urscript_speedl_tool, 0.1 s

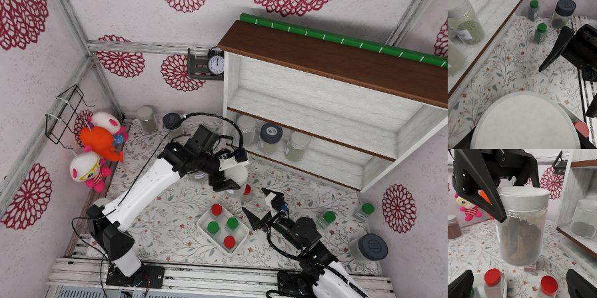R 113 740 303, -71 5 71, 71 0 71, 93. L 48 695 370, 74 67 3, 4 0 -100, 80. Camera 982, 1 82 57, 100 -1 0

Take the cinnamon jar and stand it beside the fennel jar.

speedl(in_tool([0.000, 0.000, 0.000, 0.00, 0.00, 0.00]), a=5) # right
rq_move(0) # right
speedl(in_tool([0.002, 0.002, -0.003, 0.00, 0.00, 0.00]), a=5) # left
rq_move(74) # left
